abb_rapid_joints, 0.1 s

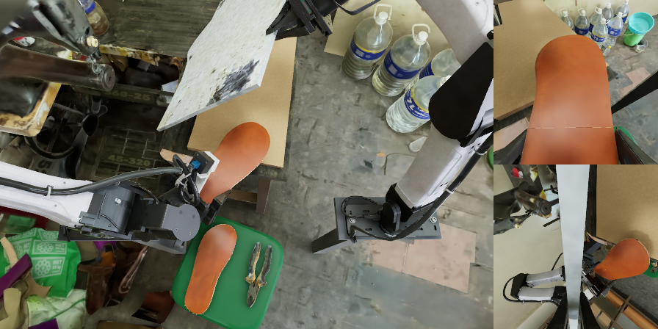R joints 23 105 104 -74 -48 44, 302 -44 258, -13 76 -64, -29 -65 -70, 9. L joints -100 54 14 -13 -43 -43, 77 83 71, 60 -56 -58, -67 -74 2, 81. Camera -117 2 716, 34 1 -94, 0 -100 -1
T_ROB_R: MoveAbsJ [23.1,105.2,104.4,-74.4,-47.6,43.9], vmax, fine, tool0;
T_ROB_R: g_MoveTo 8.8;
T_ROB_L: MoveAbsJ [-100.1,54.2,14.0,-12.8,-42.8,-43.0], vmax, fine, tool0;
T_ROB_L: g_MoveTo 81.2;

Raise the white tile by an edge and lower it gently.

T_ROB_R: MoveAbsJ [25.9,112.7,123.1,-81.7,-48.2,48.5], vmax, fine, tool0;
T_ROB_R: g_MoveTo 0.0;
T_ROB_L: MoveAbsJ [-83.9,67.9,11.8,3.3,-47.1,-36.5], vmax, fine, tool0;
T_ROB_L: g_MoveTo 40.5;
